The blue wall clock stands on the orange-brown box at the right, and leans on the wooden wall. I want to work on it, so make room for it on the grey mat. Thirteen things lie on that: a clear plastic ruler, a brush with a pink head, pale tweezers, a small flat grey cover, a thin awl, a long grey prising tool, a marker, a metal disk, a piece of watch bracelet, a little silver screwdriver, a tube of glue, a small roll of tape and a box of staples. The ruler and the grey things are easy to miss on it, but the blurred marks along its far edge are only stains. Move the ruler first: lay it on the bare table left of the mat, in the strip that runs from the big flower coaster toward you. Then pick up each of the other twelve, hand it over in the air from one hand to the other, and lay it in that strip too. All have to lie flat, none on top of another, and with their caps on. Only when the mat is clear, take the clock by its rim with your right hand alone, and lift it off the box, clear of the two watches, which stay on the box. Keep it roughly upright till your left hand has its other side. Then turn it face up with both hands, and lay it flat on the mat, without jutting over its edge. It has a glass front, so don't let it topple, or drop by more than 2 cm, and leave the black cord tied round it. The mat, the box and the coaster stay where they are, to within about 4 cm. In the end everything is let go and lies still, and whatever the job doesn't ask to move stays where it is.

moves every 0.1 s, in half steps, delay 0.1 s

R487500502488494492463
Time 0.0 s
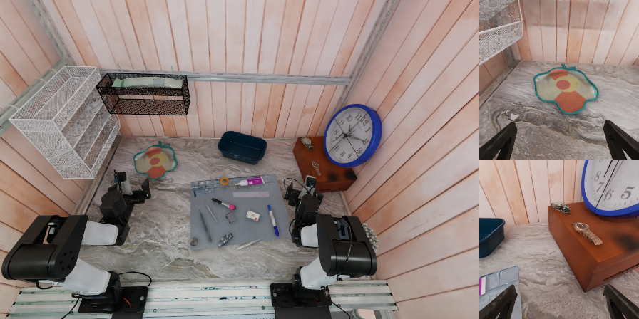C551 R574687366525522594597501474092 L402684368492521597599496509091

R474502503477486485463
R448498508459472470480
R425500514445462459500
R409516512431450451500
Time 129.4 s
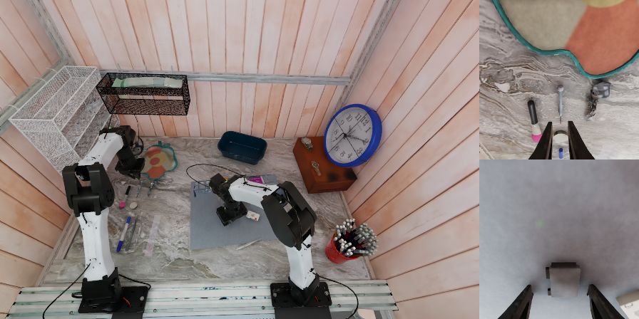C551 R500714338501600498586500551058 L395699382500600498600500501016

R501504498 L500490500
R502504499
R502504501
R501504498
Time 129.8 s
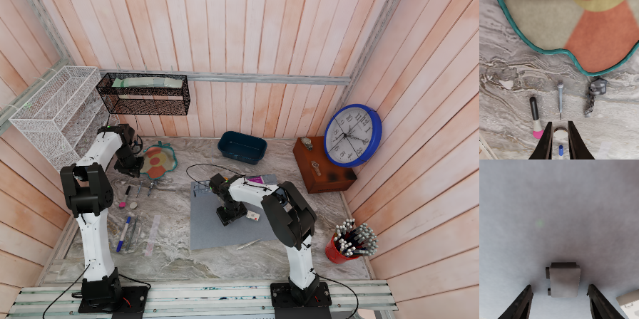C551 R500714338501600498586500551058 L395698382500600499600500501016

R501504498
R501504498
R501504498
R501504498
R501504498
R502504499
R502504501
R501504498498500499464 L500504500498500499540
R501504498498500499464 L500504500498500499540
R504502499499500498481 L500504500498500499529
R504496501498500499493 L500502500500500500509
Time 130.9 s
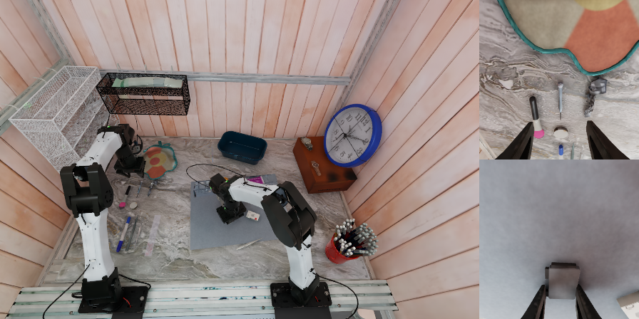C551 R500714339500600499586500551030 L395698381500600498600500501061

R504496501498500499493
R502496499498500499493
R502496499
R502496499
R502472501 L507486498512492489500
R502446501 L512470495525486478500
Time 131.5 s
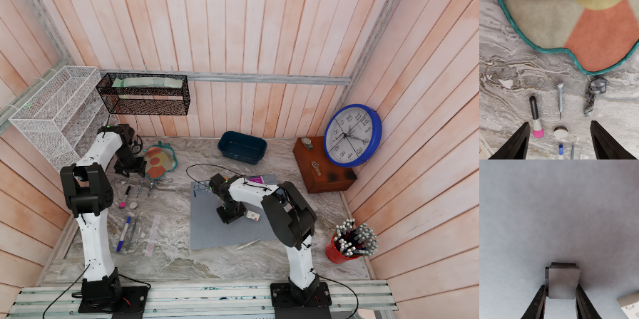C551 R500713338501600498586500552030 L395699380501600498600499501063

R498420501502510515490 L540444478541476458500
R492398506506520531490 L566410479560470442500
R485380510510534559490 L599394481568472428500
R478368510513544579490 L620394487571476418500
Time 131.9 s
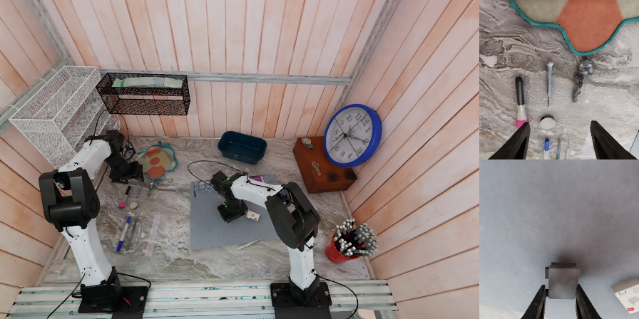C551 R502705338489599499590511543030 L403689369524595520595473513063

R465370513511546593490 L635408487563486410500
R449374519510544603490 L640418482557494404500
R435374525508536610490 L643418481548506399500
R430370528507528614490 L648412476546518397500
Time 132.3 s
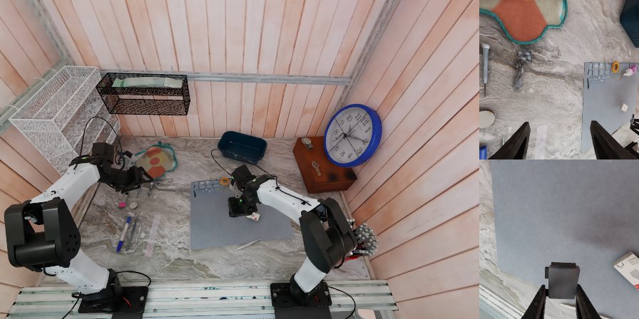C551 R500694338450586508585548520030 L421682362557570542574434510063

R422360532508518619490 L653406475541530401500
R418350533509508621490 L657406466535542406500
R416346530512496618490 L660406463531550415500
R415338530516486613490 L658408458528554425500
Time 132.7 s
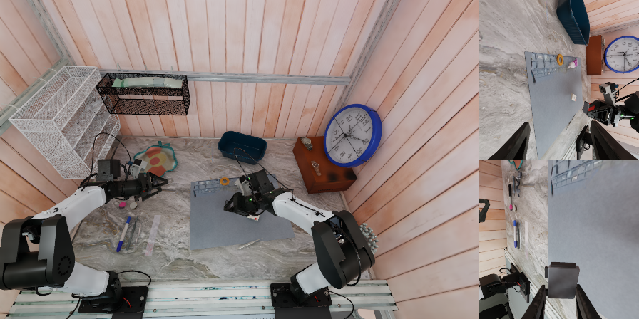C551 R491686340416553513554584509030 L443675356586535537540408495063

R415342528521476602490 L655414459526556437500
R421354523522470591490 L654424463522558446500
R437374511524468576504 L627442472519554455500
R450386500528468562490 L601454475516550465500
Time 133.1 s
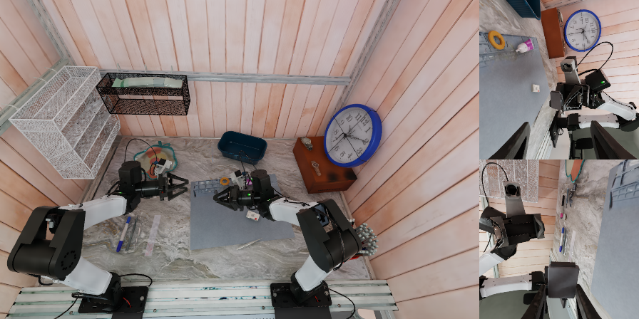C551 R482678346403521508522597510030 L464670353598513517515402485063

R469398491529474546493 L565456483517534476500
R479408486527480530493 L547452488521522483500
R487414488525488522493 L537458488520514489500
R490426491522490517490 L537472488515510492500
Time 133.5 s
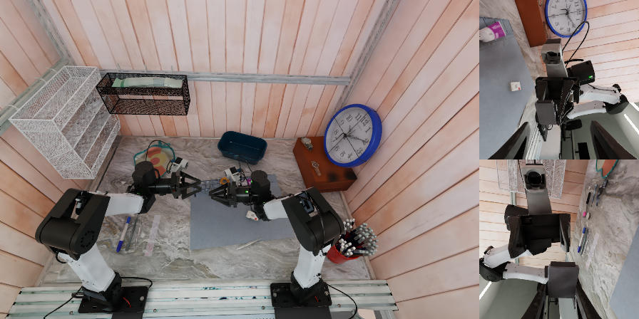C551 R479674346400507502507599514030 L472666352600503507504402481063

R491436493519492514490 L538486490510508495500
R491440495520494512490 L539492495509504496500
R492448498516496509504 L532492497509504496500
R494458498512498508500 L525490499509502496500
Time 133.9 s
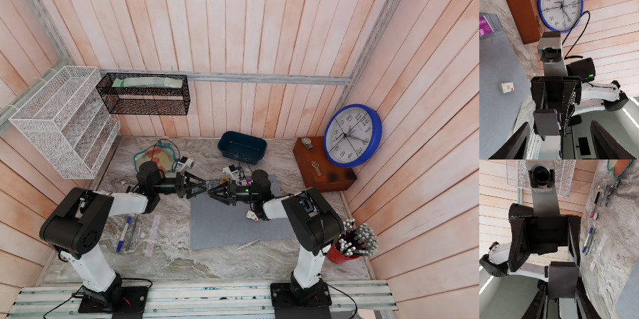C551 R478669345400503499503598519030 L477665351600502503503402480063

R499472498509498505490 L516492501509502496500
R500488500 L513494499507502496500
L511494497507502496500
R501502502498502499504 L511492497507504496500
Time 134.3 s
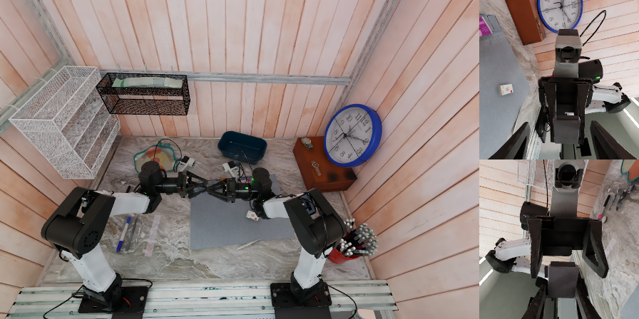C551 R478665345400500498500597523030 L477665351600502504503402480063

L512492495509504496500
R501504502498502499490 L509492496507504498500
L505494497506502500500
L502494499
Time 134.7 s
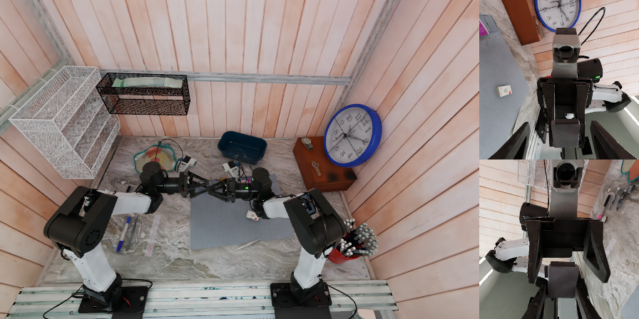C551 R478665345400500498500597523030 L479664351600501503502403478063

R500502500498502499504
R500502500
R500502500500500500490 L501496498
L501492498
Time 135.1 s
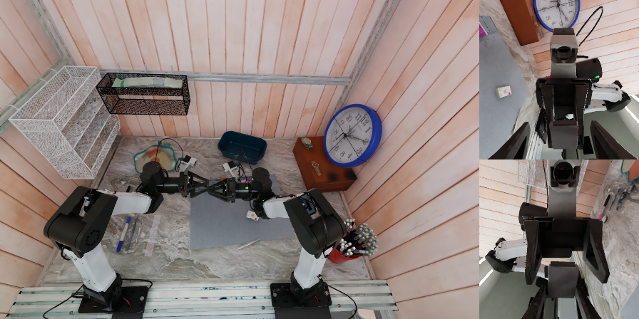C551 R478665345400500498500597523030 L479664351600501503502403476063

L501490498
R500504500500500500504 L501490498
L499490498
R500504500500500500490 L499488498
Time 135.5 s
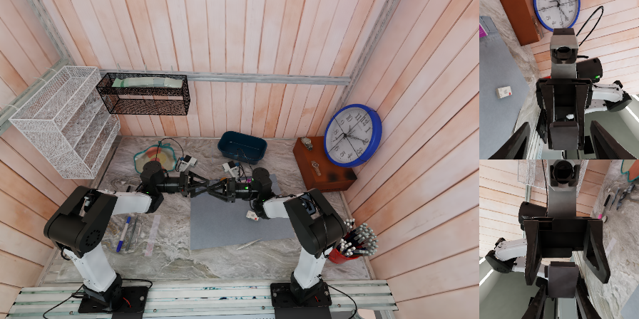C551 R478665345400500498500597523030 L479664351600501503502403476063

L499488498
R500504500498500499504 L499488498
L499488498
R500504500499500498490 L499492498
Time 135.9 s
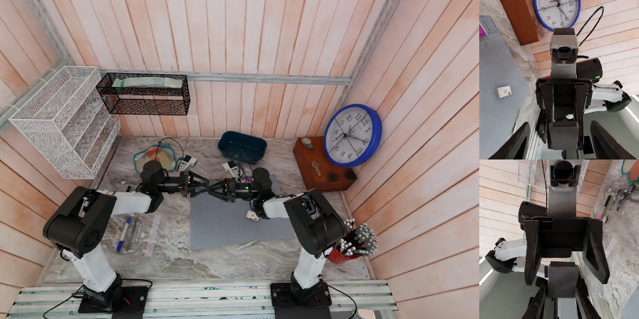C551 R478665345400500498500597523030 L479663351600502503502403476063

R500504500
R500504500499500498504
hold
R500502500500500500490
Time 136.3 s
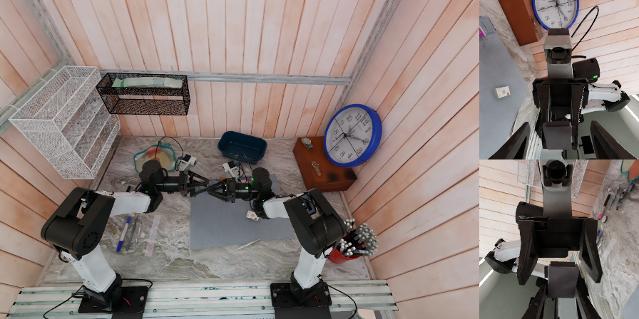C551 R478666345400501498500597522030 L479663351600501503502403476063

hold
R500500500502500501504
L500500500501500498460
R500500500502500501490 L500500500501500498460
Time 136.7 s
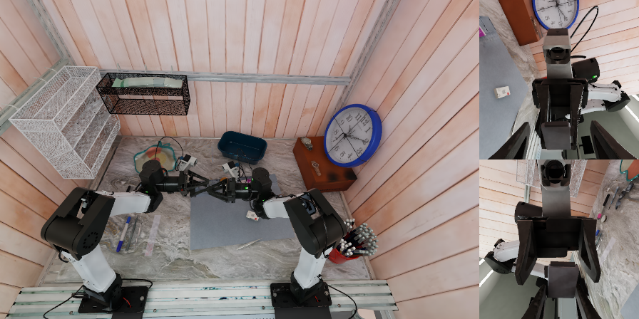C551 R478665345400501498500597523029 L479663351600501503502403476037

L500500500501500498477
R502502501498500499504 L500500500501502498493
L500500500501502498493
L500500500501500498493
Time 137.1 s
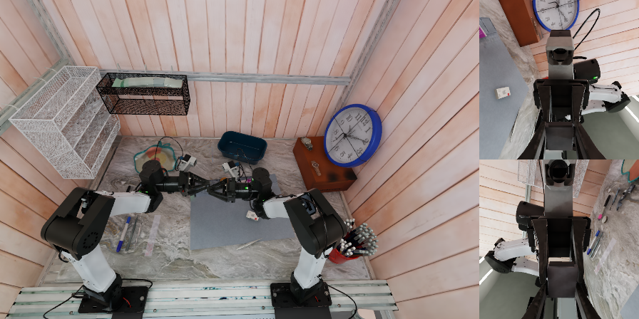C551 R478665345400500498500597524029 L479663351600501503502403476029

hold
R500504500
R500504500
R500504500
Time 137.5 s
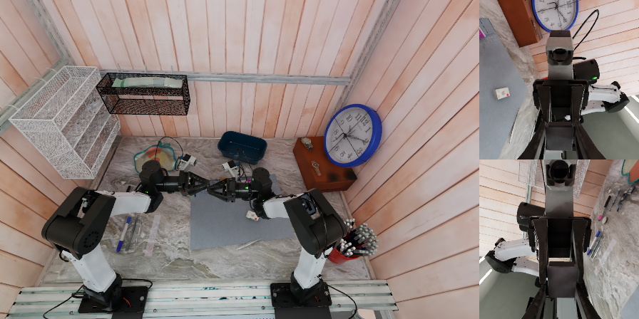C551 R478665345400500498500597524029 L479663351600501503501403476029

R500504500
R500504500
R500504500
R500504500
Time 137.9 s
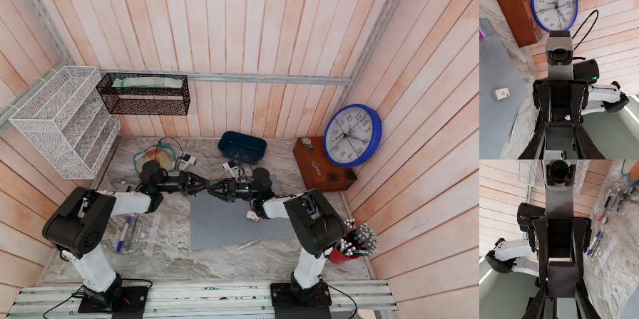C551 R478665345400500498500597524029 L479663351600500504501403476029

R500504500
R500504500
R500504500
R500504500
hold
R500504500498500499540
R500504500498500499540
R500500500500500500528
R500496500504500501505 L500506500
